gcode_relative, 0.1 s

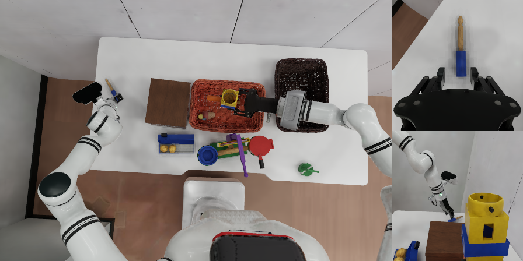R 430 4 259, 18 88 -43, 98 -13 14, 44. L 464 475 54, 42 28 -87, 54 -84 -1, 36. Camera 275 115 955, 8 1 -100, 5 -100 -1

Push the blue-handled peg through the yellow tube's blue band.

T1 G91 G1 X0.0 Y0.0 Z0.0 A0.0 B0.0 C0.0 S0.0
T2 G91 G1 X2.5 Y2.1 Z-5.6 A0.0 B0.0 C0.0 S34.2
